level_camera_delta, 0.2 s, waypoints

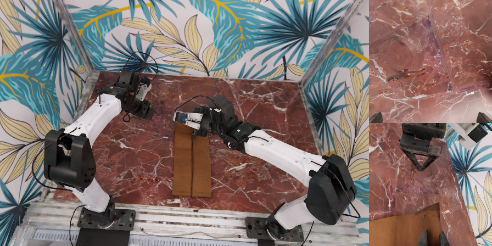R 21 660 455, -66 47 58, 22 -62 75, 11. L -157 732 536, 20 88 44, 92 -1 -40, 93. Camera 884, 2 84 54, 100 -2 0

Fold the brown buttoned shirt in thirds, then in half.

R489504447517496500489 L500500500500500500501
